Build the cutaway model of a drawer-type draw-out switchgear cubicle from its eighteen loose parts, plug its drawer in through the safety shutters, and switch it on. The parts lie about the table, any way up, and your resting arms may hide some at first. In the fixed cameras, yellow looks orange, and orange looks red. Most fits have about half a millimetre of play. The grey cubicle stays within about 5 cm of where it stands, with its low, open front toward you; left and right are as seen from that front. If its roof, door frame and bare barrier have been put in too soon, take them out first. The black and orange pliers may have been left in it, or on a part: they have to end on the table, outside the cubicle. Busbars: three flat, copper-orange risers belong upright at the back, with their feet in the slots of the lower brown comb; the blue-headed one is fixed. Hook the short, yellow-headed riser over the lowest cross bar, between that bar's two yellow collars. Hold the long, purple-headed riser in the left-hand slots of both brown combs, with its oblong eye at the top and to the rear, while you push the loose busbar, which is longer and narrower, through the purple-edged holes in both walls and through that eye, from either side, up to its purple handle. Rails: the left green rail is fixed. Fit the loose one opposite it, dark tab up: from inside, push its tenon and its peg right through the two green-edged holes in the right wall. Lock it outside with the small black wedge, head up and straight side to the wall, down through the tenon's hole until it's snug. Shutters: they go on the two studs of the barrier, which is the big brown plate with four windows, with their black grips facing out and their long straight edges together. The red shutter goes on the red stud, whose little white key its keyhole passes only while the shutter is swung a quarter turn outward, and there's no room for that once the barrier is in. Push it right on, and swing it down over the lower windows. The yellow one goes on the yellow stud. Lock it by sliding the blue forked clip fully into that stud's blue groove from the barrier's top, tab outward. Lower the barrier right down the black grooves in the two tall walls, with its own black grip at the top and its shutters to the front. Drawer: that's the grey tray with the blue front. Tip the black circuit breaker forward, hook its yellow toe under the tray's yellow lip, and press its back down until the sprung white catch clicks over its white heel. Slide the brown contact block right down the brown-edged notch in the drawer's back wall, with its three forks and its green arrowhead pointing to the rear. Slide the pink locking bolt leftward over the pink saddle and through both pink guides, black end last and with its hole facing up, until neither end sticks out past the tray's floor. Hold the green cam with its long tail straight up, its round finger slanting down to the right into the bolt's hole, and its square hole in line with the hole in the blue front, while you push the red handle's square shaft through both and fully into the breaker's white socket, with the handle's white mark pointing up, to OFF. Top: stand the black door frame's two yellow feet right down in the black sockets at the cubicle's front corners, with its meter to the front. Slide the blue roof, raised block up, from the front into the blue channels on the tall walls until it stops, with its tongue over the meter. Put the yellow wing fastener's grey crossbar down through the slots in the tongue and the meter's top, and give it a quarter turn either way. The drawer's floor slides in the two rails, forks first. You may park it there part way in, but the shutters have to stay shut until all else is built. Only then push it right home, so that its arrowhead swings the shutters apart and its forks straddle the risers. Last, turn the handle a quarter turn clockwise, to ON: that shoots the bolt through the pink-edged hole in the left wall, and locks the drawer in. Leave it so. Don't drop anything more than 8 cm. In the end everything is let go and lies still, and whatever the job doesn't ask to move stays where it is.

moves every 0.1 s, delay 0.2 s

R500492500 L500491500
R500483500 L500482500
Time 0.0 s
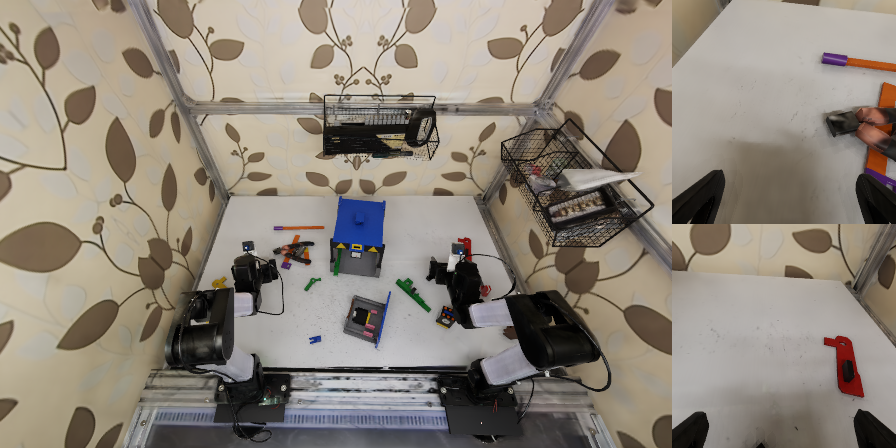C552 R593703372518539590598489486093 L428709370483555581598500520093

R496463502499500501495 L503460503499501500493
R492445506499499501495 L505440508498502499493
R481443504491498502479 L513432508490505498473
R471456497481497503481 L520439500481508497476
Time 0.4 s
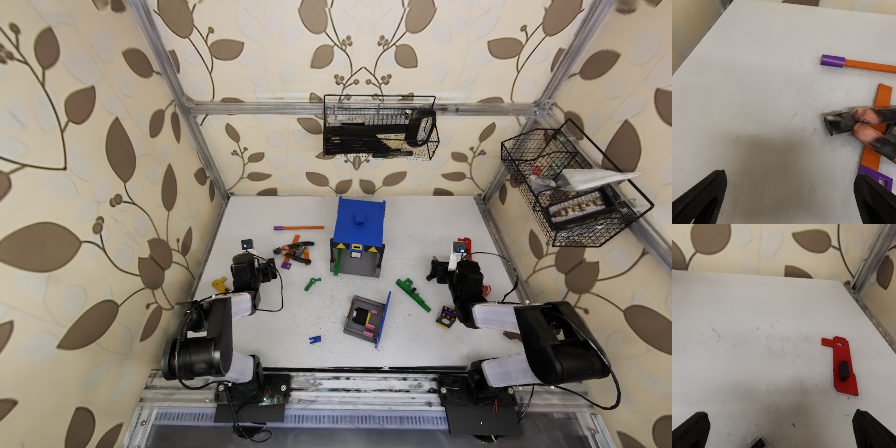C552 R593694373517538591598490486089 L428700371483555582598500520087

R473476481471496503474 L524454481472510496468
R483488468466497502484 L525465463468510496479
R497498459467499502479 L522475451470509496473
R501500457471499502487 L519479448474508497483
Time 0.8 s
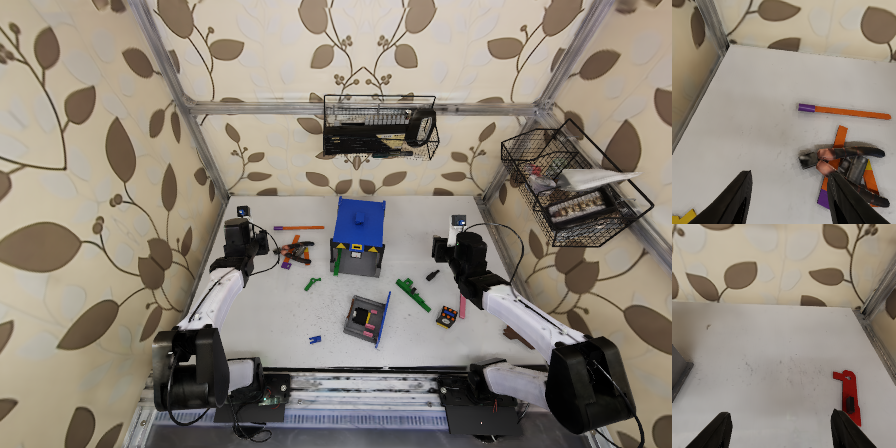C552 R584674375511550586599492492055 L433674375490564576599500513044

R503501457474499503493 L516481449477507497491
R503502467481499503500 L512489461483506498500
R503495466484499504487 L512486462486505498493
R504489464485500505487 L511482460487505498493
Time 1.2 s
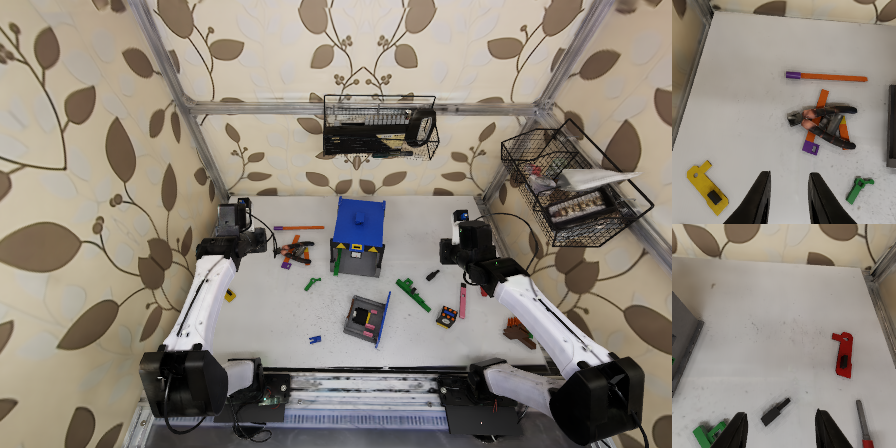C552 R583673366508570571600492496043 L437665365496578563600499508027

R504481460484500506493 L512472458488506498500
R503482469489500505500 L509475467493505498500
R507478463486500506490 L510476461491505498500
R511474455482500506490 L511478454489505498500
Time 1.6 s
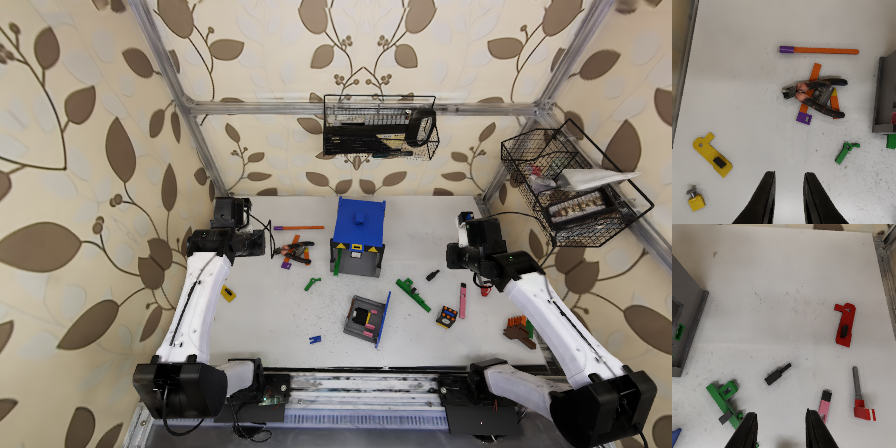C552 R585669358505579562600496498030 L439659356499583555600499505021

R512471463484500506494 L509481463491505498500
R508478473487499504500 L506489474494504498500
R504494480488497503500 L504498483495503499500
R503500485489497502500 L503500489497502499500
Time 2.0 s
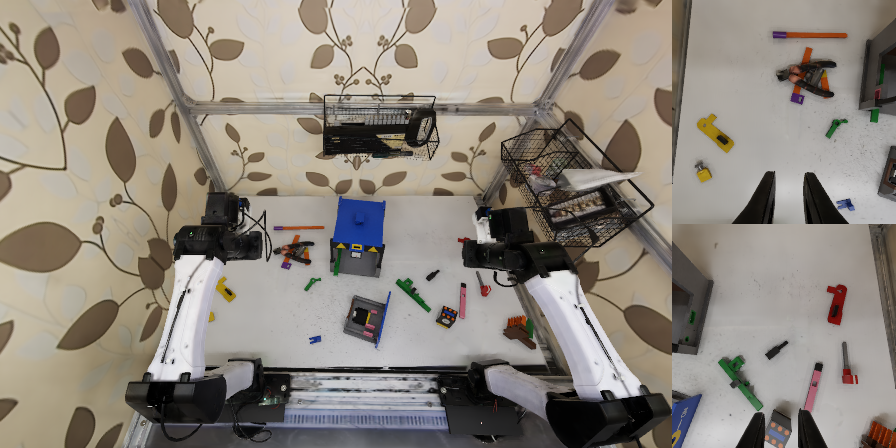C552 R589658350502584554600501495020 L441653348501587549600498502021

R503496489493497501500 L503497493
R503491492496497501500 L503496496
R503489493497497501500 L502495497
R504489494497498501500 L502495498
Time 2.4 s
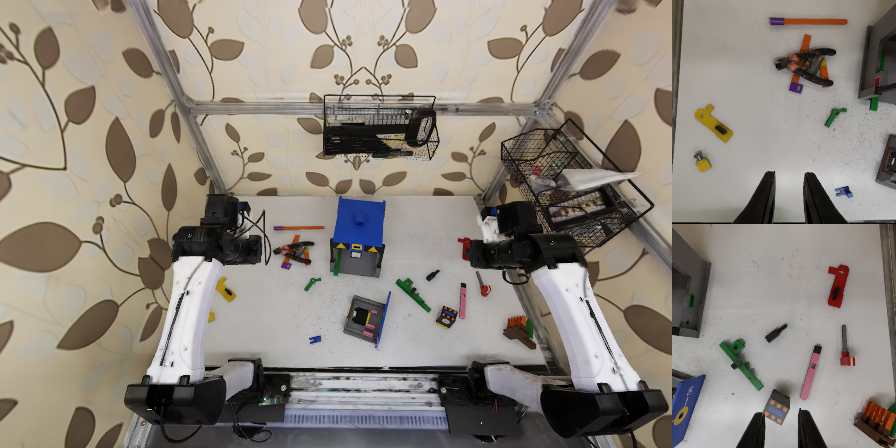C552 R591658347500589546600502495020 L441654346502589546600497501021

R502492495498498501500 L501496499
R500495495 L501498499
R499497496
R499496497
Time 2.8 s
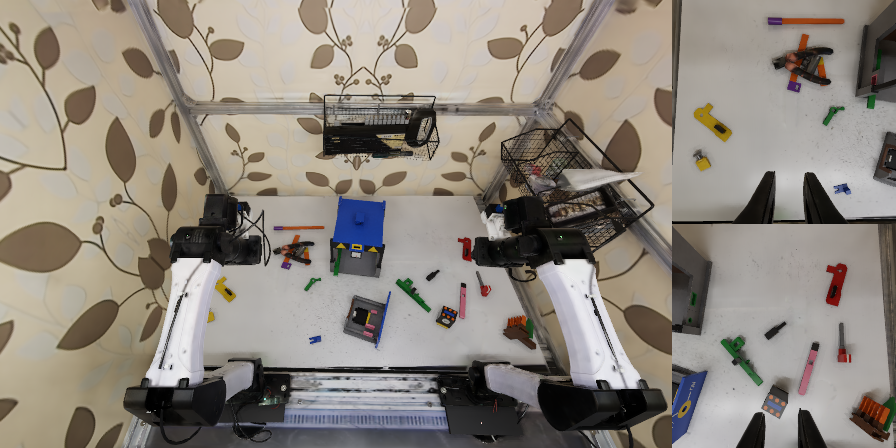C552 R592656347499590545600503496020 L442653345503588547600497500021

R500496498
R500496498
R500498499
hold
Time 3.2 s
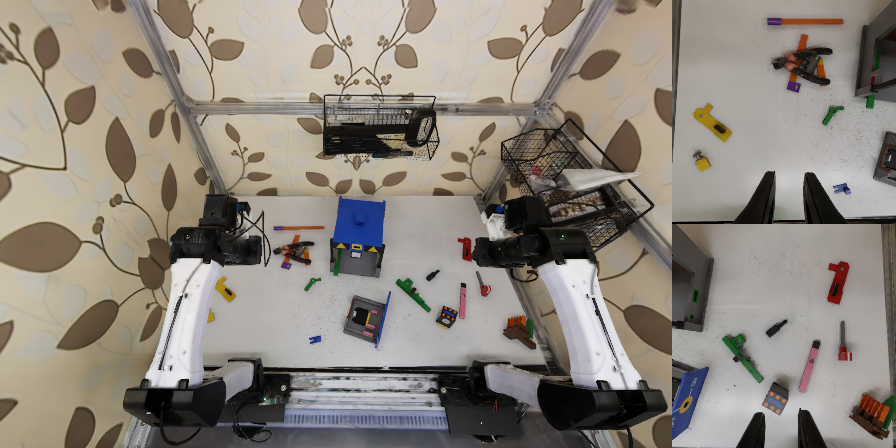C552 R592656346498590544600503497020 L442653345503588547600497500021

hold
hold
hold
R491491497502500500500 L500501506499504501500
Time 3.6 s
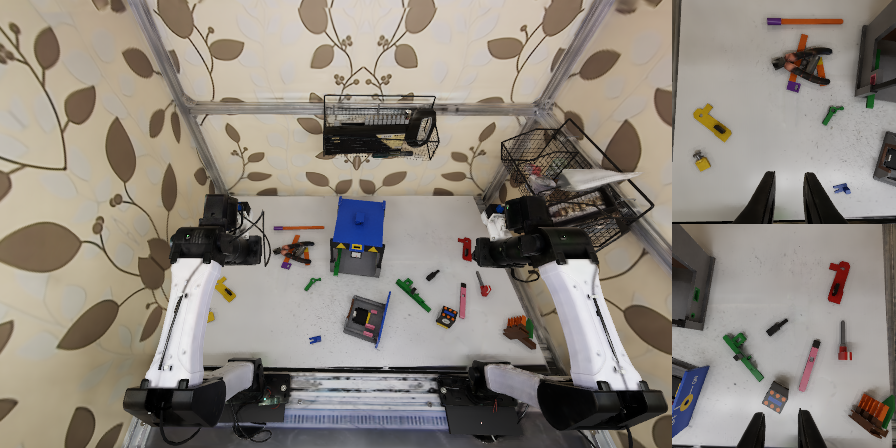C552 R592655346498590544600503497020 L442653345503588547600497500021

R481482493503499501500 L500503511497508503500
R473474488505499502500 L501505516496512504508
R472471483506501503500 L501509517494515504508
R474472479505503503500 L502511516493517504505
R486480483504505502500 L501508510495513503500
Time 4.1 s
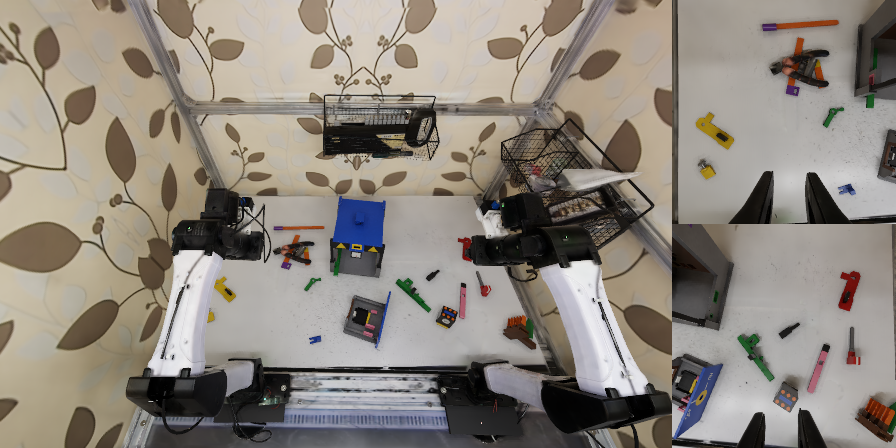C552 R583649344493588548600505504020 L443653350504589545600500490028

R489479481504505503500 L501509510495513503506
R489479478504505504500 L501509510495514502506
R482473474506503505500 L501510514494516502500
R489479480505504504500 L500510510495512502500
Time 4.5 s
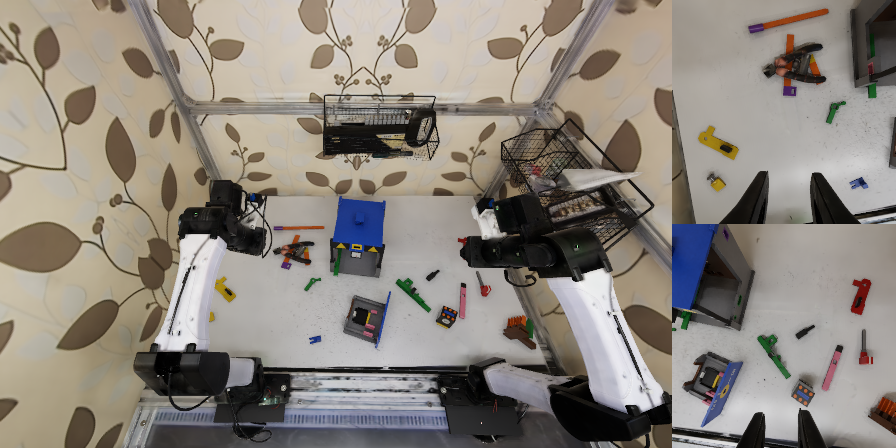C552 R576641339490585551600508505020 L444654354507591541597503477033

R495479478505505505500 L501512509495513502507
R497479475504505506500 L501512510495514501507
R492474469505503508500 L501513515495516501500
R508490476502499503500 L501517518494518501506
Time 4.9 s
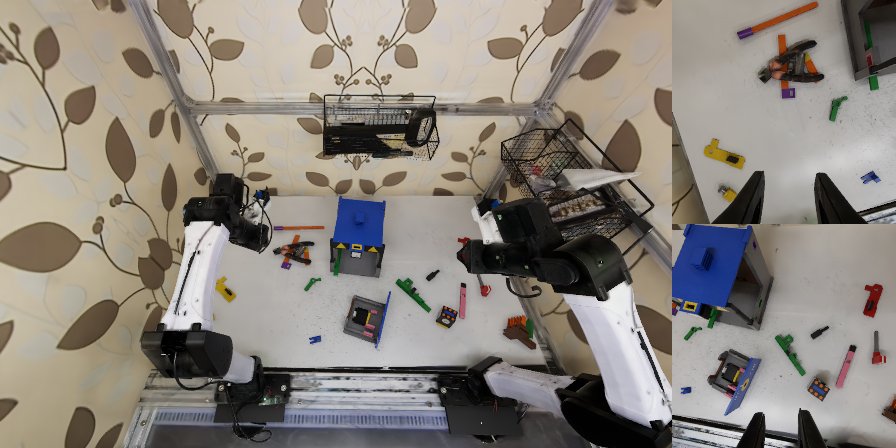C552 R570634332484582555599514508020 L444656359510592537593504464039

R527510485497497496500 L501519518493520501506
R531522493494497492500 L501516514494518501500
R525530493493488491500 L501516512495518500507
R521532492495481492500 L501516510495518499507
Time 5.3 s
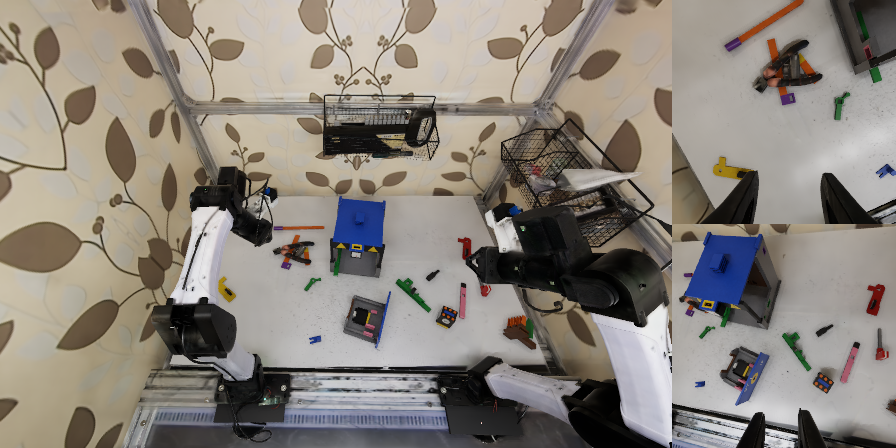C552 R577631326485581557599515505020 L445660367514594531585505448045

R525535492496479493500 L501517512495518499500
R521532493504474496500 L501522516495521498507
R518529494512470499500 L501527518494524498507
R504524507517467502500 L501530519494526497510
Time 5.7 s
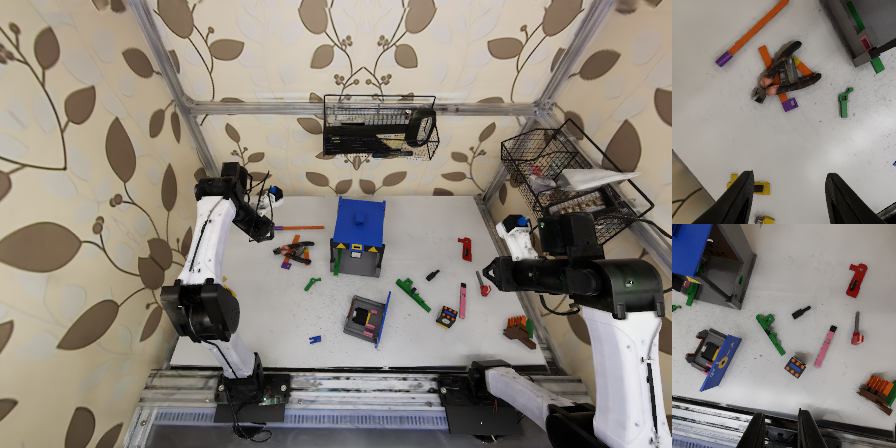C552 R589642325486586549599510511020 L445663372518595527575505434054

R489518523521464504500 L501532519495527496507
R477514534523463505500 L502533517496528495510
R480515538523469507500 L501533515496528494507
R482515536523474508500 L501534515497528493510
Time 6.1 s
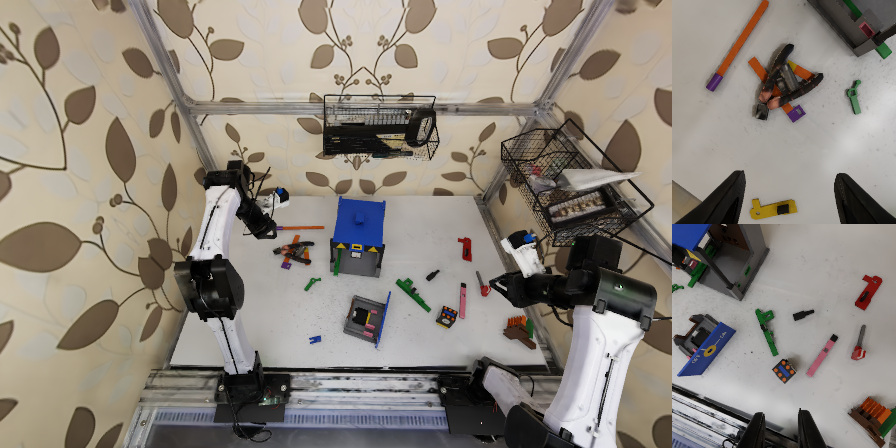C552 R590651327470579553592510537020 L445672381524595519556502417066

R483515533524476508500 L501536514497528492507
R484512527522480508500 L501539511497528491506
R486509522521482507500 L502540509498528490500
R487505516519485506500 L502541507498528489500
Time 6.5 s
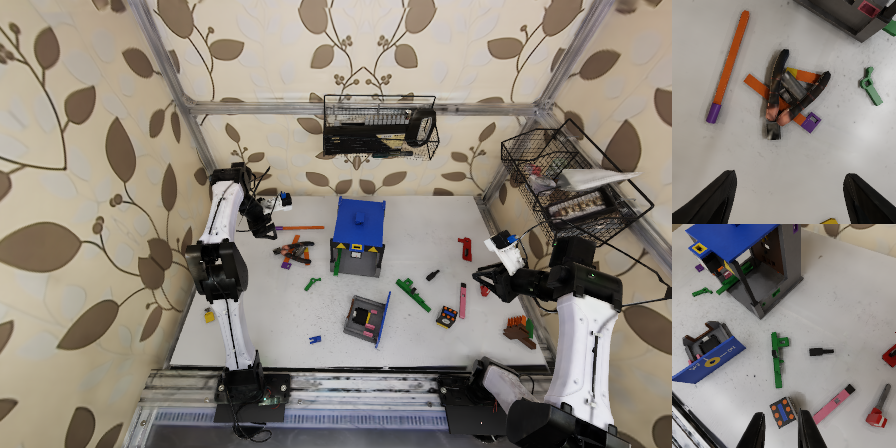C552 R586659336451567556581510558020 L445681389532594512532502405077

R488505512516487506500 L501541506499527488500
R490505508513490506500 L502541504499525488500
R491505506511491506500 L503538499499521488500
R492505504509493505500 L505533496498517489500
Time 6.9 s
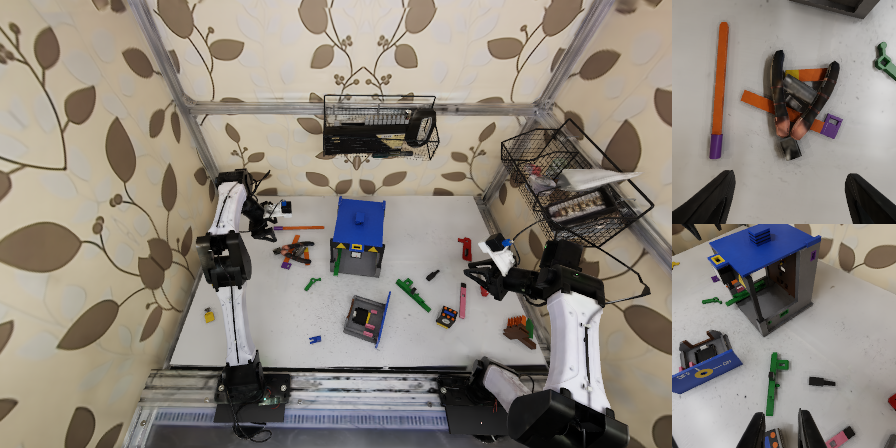C552 R584661340442556559573504569020 L445693395540592506506503400078

R493504502506494505500 L505523494497513491500
R493504501505495504500 L507519494497508492500
R493504500504496504500 L509517491496504494500
R493505499503496504500 L510518489494501494500
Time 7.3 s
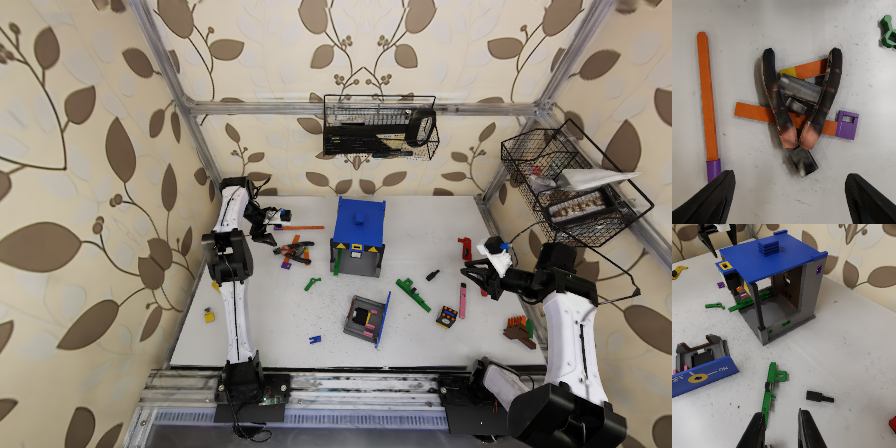C552 R583662341438551560569500572020 L445700397545589502491506401078

R494504498502497504500 L509517490494500495500
R494503498502497504500 L508511493496500496500
R493504498501497504500 L510510493496500496500
R493505497501497505500 L511511491496500496500
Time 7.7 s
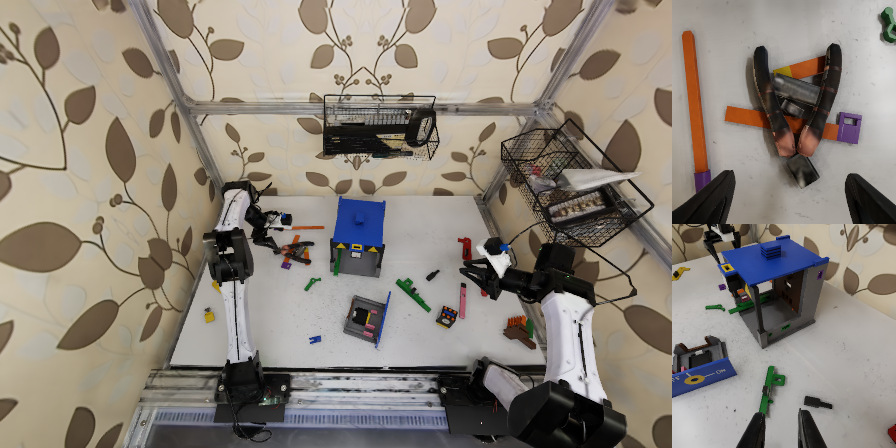C552 R583663342437549560568498573020 L446705396546589500490505401078

R494505497501497504500 L511509491496500496500
R494504497501497504500 L508505491496499496500
R494503497500497504500 L506499493497499496500
R495503497500498504500 L505497493497498496500
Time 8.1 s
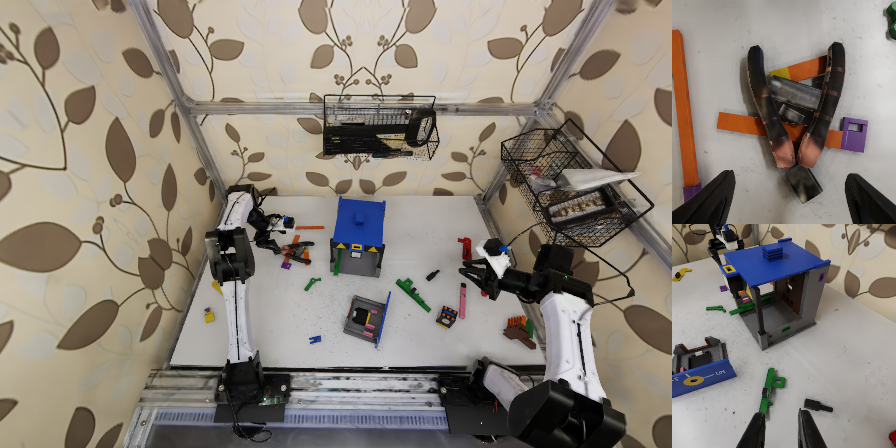C552 R583663342436547560567497574020 L448708396546589499489504401078

R495504497499498504500 L505497492496498496500
R496503497499499503500 L505497491496498496500
R497501498 L504497492496499496500
R498500499 L503496493497499497500
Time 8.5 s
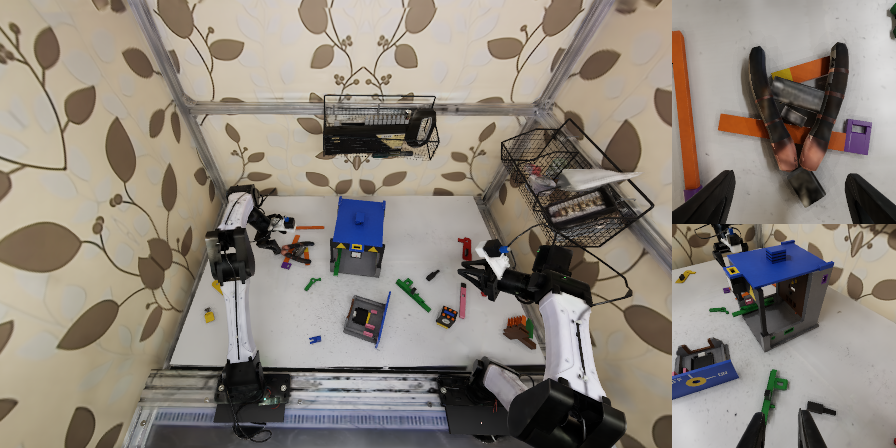C552 R582664341434546559566499575020 L448709395547588499489504401078

L501496495
L500497496
L500498497
hold
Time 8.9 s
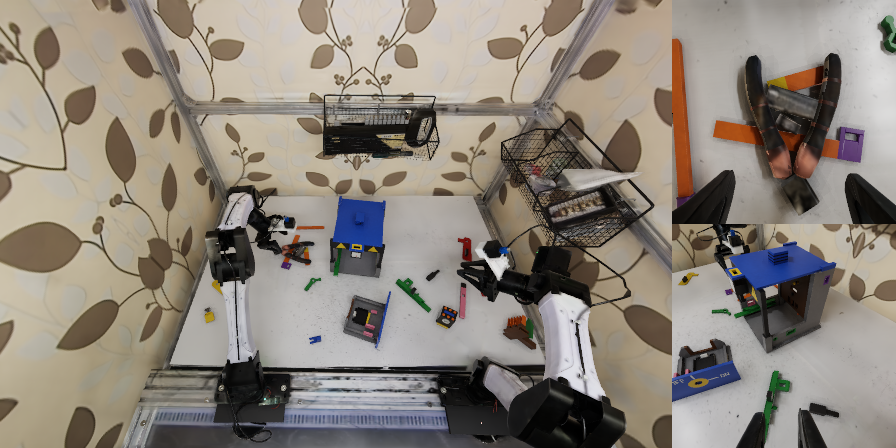C552 R581664341433545559566499575020 L449708394549587497490503401078

hold
hold
hold
hold
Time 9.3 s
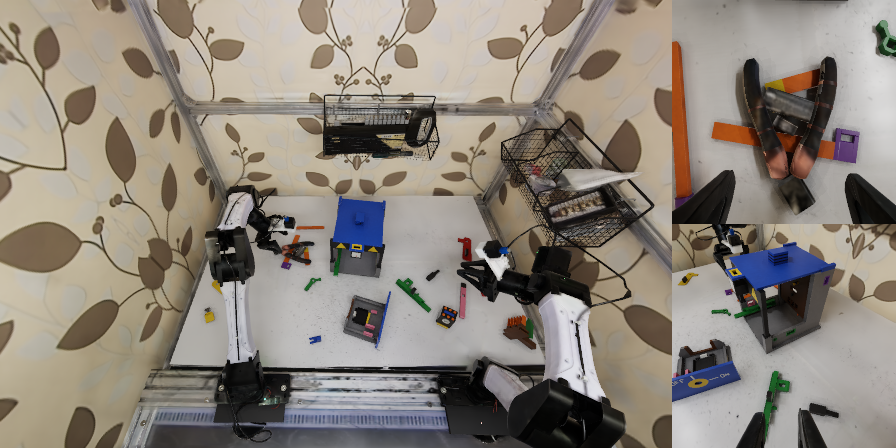C552 R581664341433545559566499575020 L449708394550587497490502401078

hold
L503508500
L506515499500499501500
L508519501
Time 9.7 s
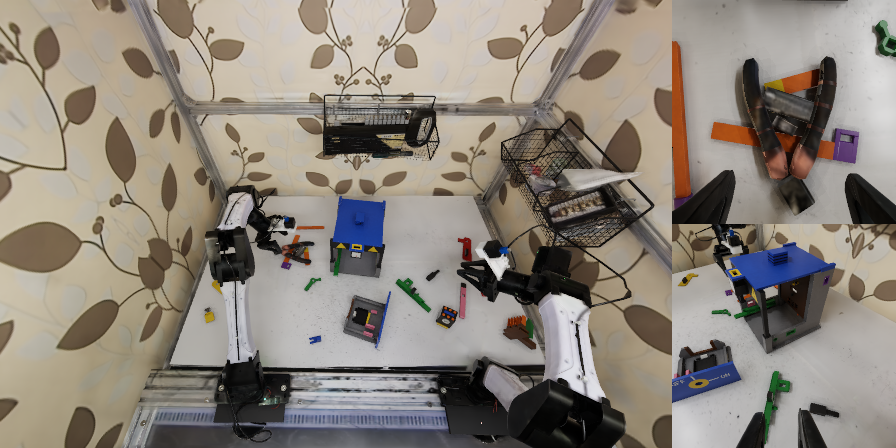C552 R581664341433545559566500575020 L449708393550587496490501401078

L508517505503499501500
L508513509505499501500
L505508510506500501500
L504506510506500501500
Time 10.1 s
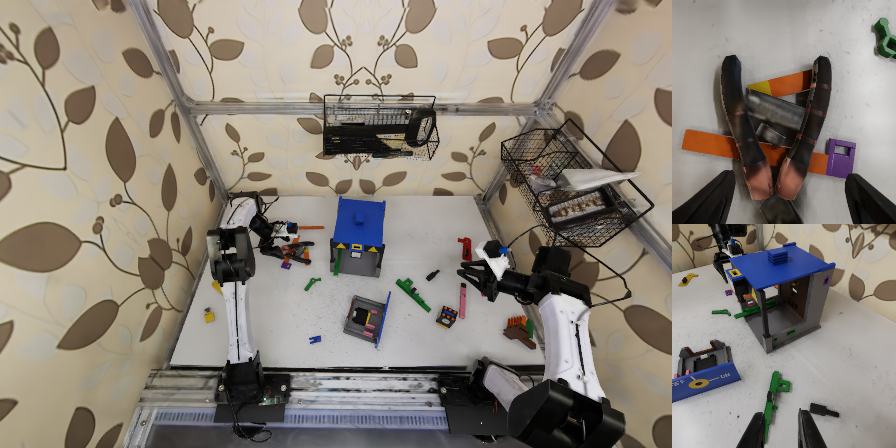C552 R581664341433545559566500575020 L452714391550586493491497400078

L504505510505500501500
L505507508504500501500
L504505508504500501500
L504506506503500501500
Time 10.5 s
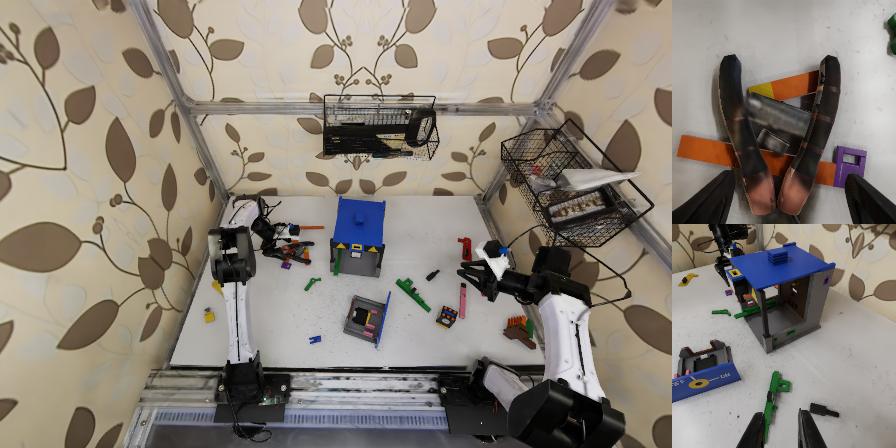C552 R581664341433545559566500575020 L453716391549587495492499400078

L504506506503500501500
L503505506503500501500
L502503507503501500500
L501501507503501500500
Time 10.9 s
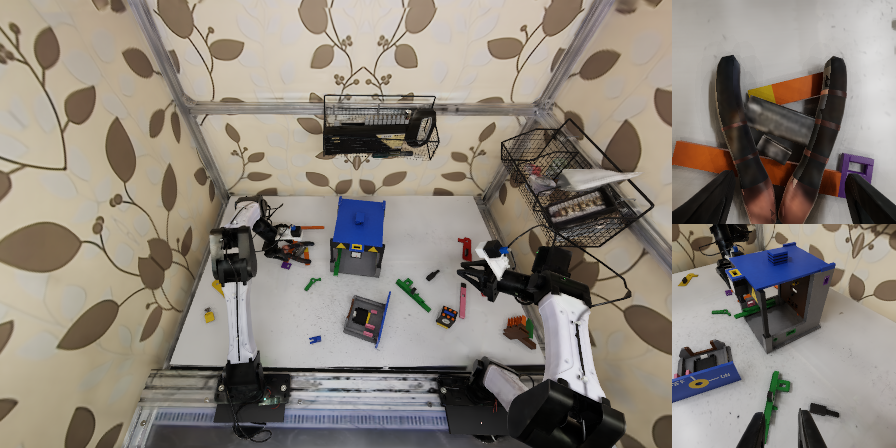C552 R581664341433545559566500575020 L454718391549587495492499400078

L501500507503501500500
L501500507503501500500
L501500507503501500500
L501500507503501500500
L501501506503501500500
L501502504
L501502501
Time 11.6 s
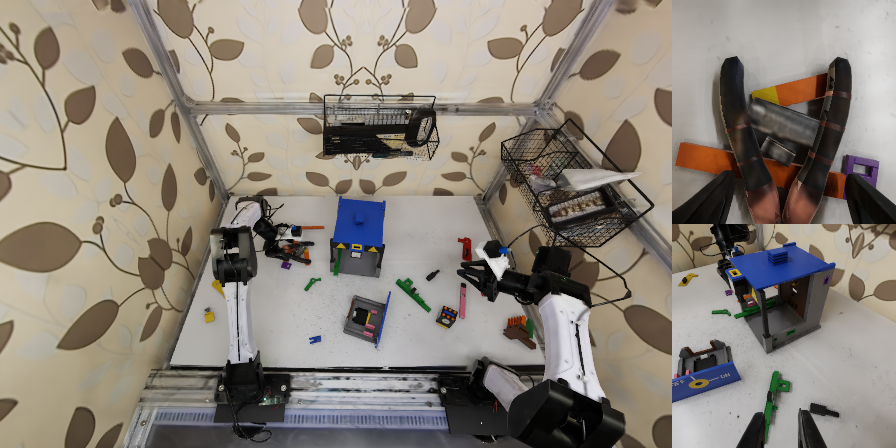C552 R581664341433545559566500575020 L454717393549587497492501400078

L501502500
L500502499
L500502499
L500502499
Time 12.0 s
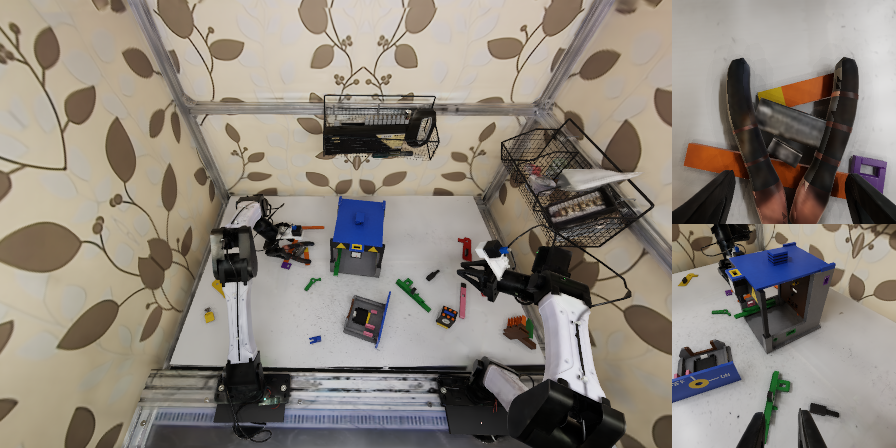C552 R581664341433545559566500575020 L454717393549587498492503400078

L500502499
L500502499
L500502499
L500502499
L500502499
L500502499
L500502499
L500502499
L500502499
L500502499
L500502499
L500503499
L501504499
L501504499
L501505499
L501506498
L501507498
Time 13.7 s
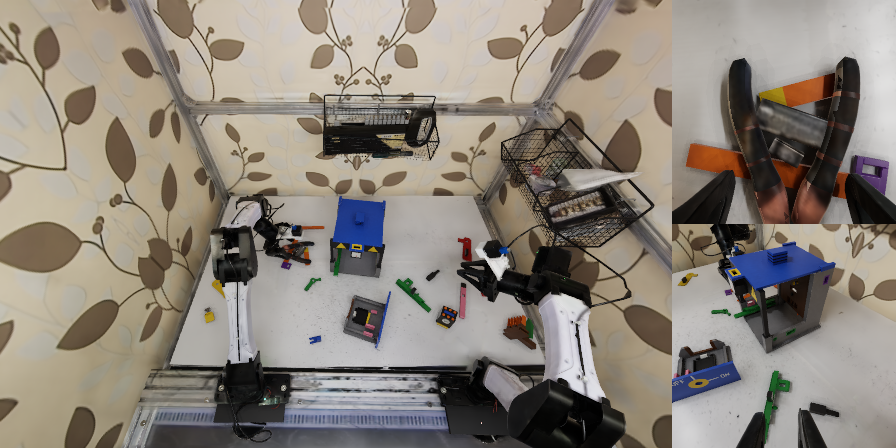C552 R581664341433545559566500575020 L454717393549587499491503400078

L501508497
L501508497
L501508497
L501508498
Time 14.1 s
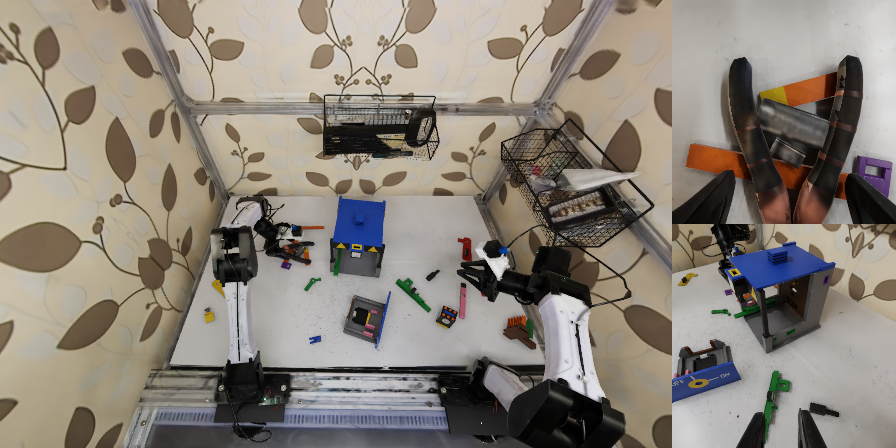C552 R581664341433545559566500575020 L454718393549587499491504400078

L501507498
L501507497
L501507497
L501507497
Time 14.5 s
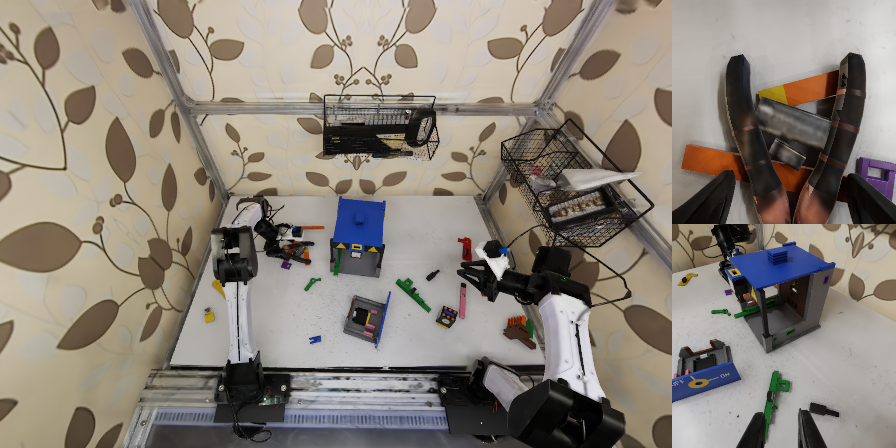C552 R581664341433545559566500575020 L454719394549587499491504400078

L501507498
L501507498
L501507498
L501507497
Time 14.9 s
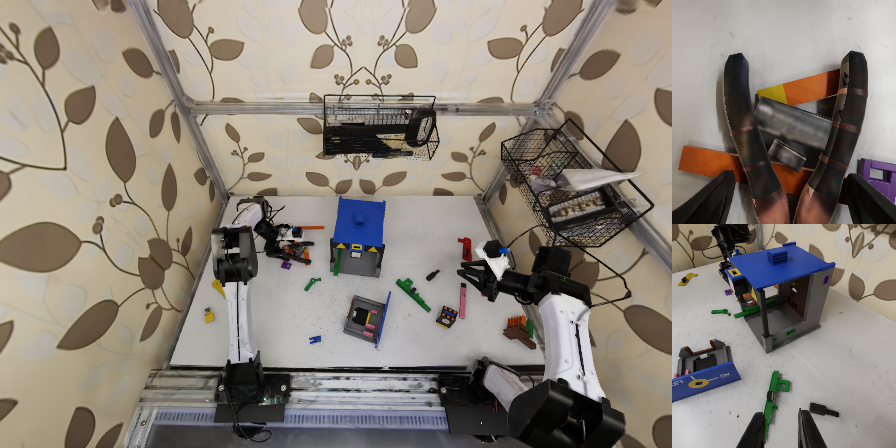C552 R581664341433545559566500575020 L454720394550587499491504400078

L501507497
L501507497
L501507497
L500507498
L500500500500500500500
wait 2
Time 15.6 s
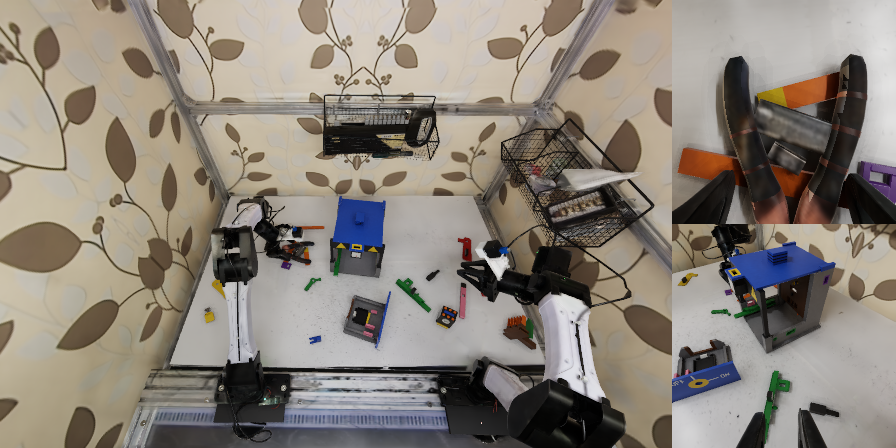C552 R581664341433545559566500575020 L455720393550586499491504400078

hold
L500500500
L500499500
L500499500500500500460
L500499500500500500460
L500499501501500500460
L500499501500500500460
L500499501500500500460
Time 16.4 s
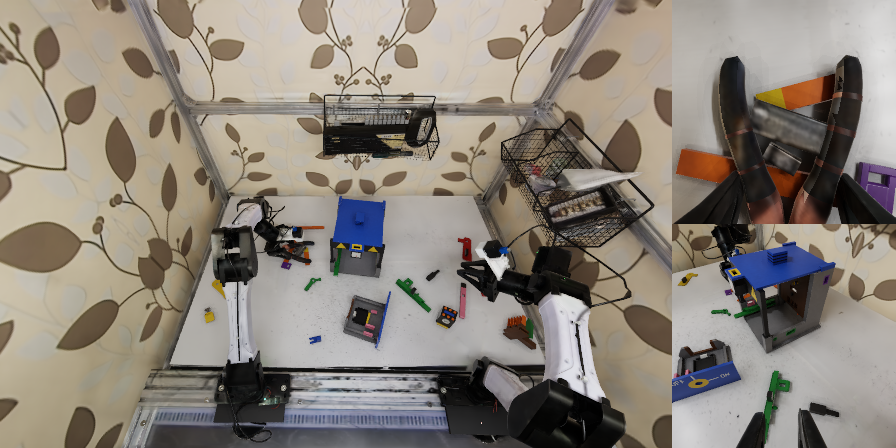C552 R581664341433545559566500575020 L455720393551586498491503400064

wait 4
L500493501
L500487501
L498475501500499501490
L497464501
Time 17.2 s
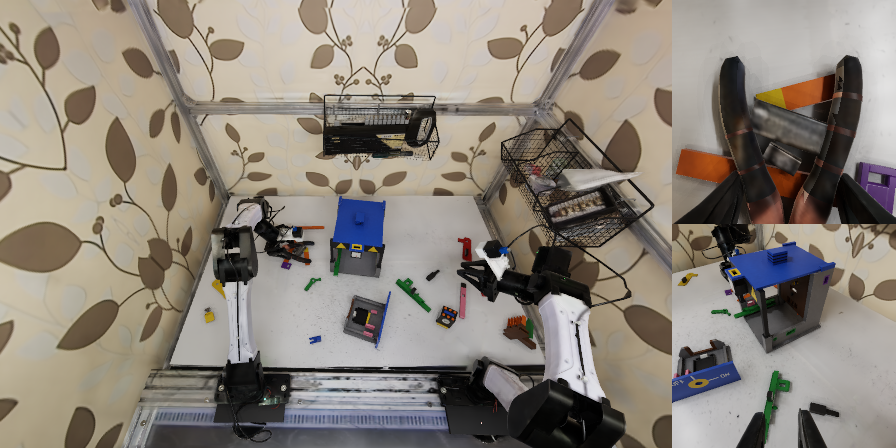C552 R581664341433545559566500575020 L455720393550586498491503400064

L489462504498491504490
L482465507496483506490
L476471508494477508490
L474473510494474509490
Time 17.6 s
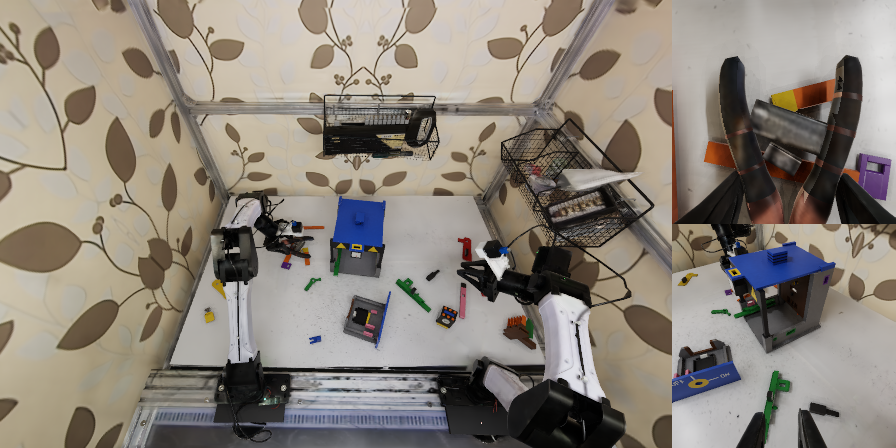C552 R581664341433545559566500575020 L454714396548588500496503400064

L470473512496472509490
L469474512496470509490
L469474511497470508490
L469471514498470508490
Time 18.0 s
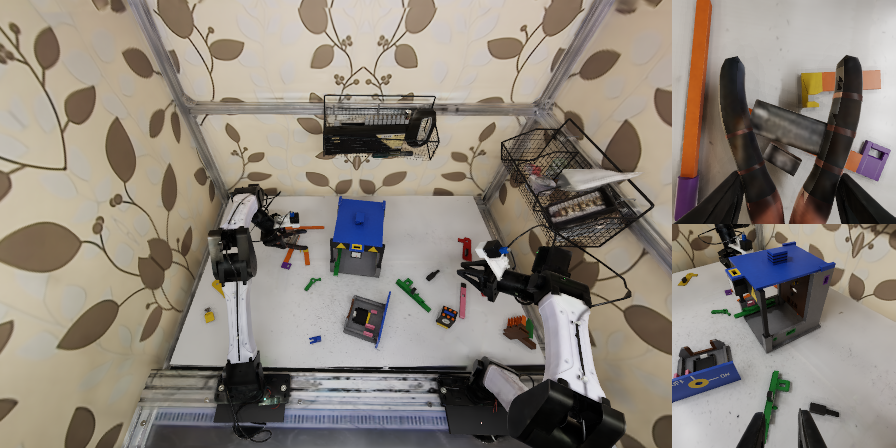C552 R581664341433545559566500575020 L447711399539592505519497402064

L469470514500470508490
L468469515501469508490
L468472512501469508490
L467469514502469508490
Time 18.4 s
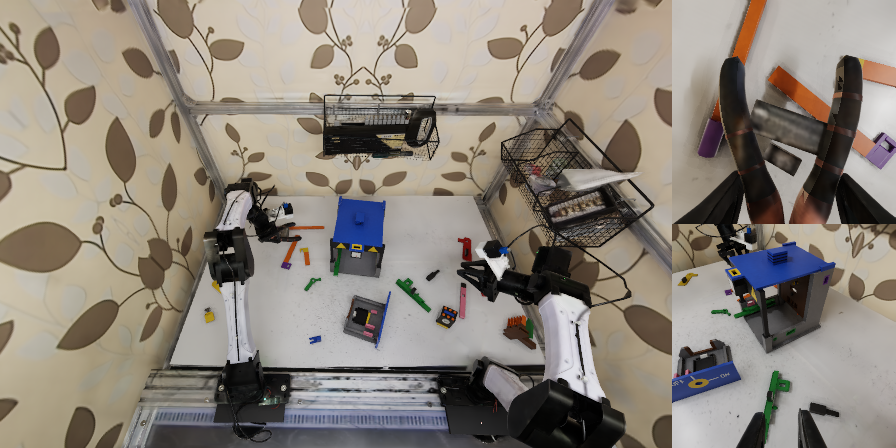C552 R581664341433545559566500575020 L439707403530595510545495411064

L466466516504469507490
L466465516505469507490
L466469513505468506490
L466472512504468506490
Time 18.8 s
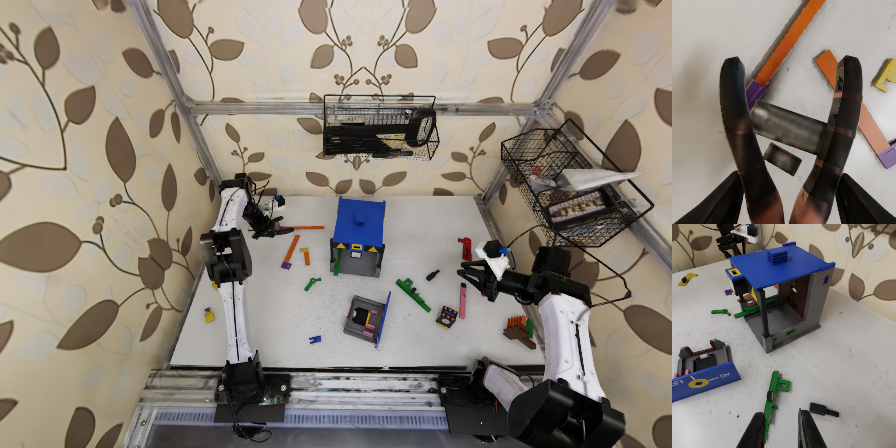C552 R581664341433545559566500575020 L432703406520596517568499426064

L467474513505468506490
L466473517508469506490
L468483520508468506490
L468488523509468505490
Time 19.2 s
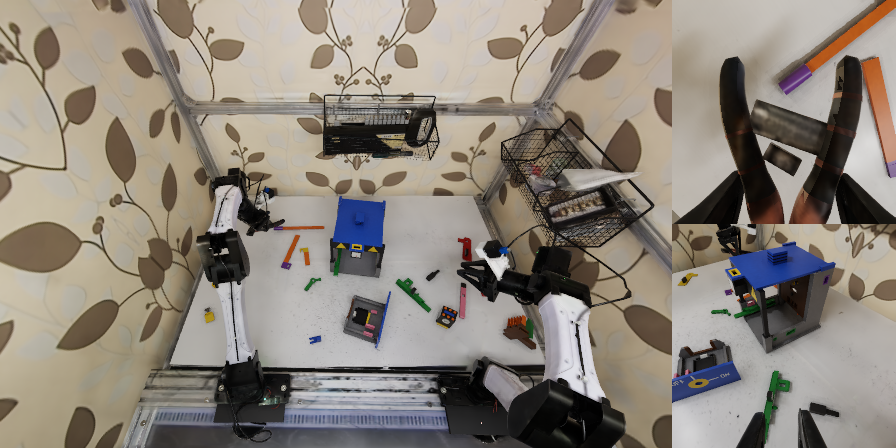C552 R581664341433545559566500575020 L424700408511597521585501448064

L470494529511468505490
L470499533512468505490
L471502535513468505490
L472503536514468505490
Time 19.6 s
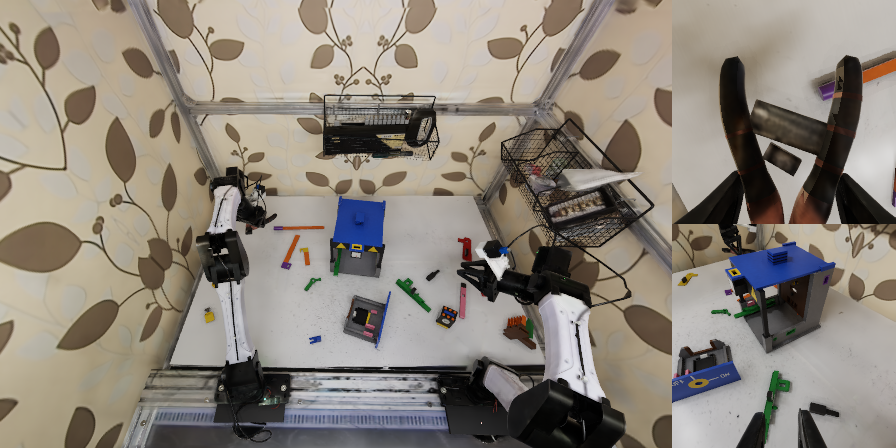C552 R581664341433545559566500575020 L419702412502597524596505473064

L472501536516469505490
L472499537517469505490
L472499535517469504490
L473501533517469504490
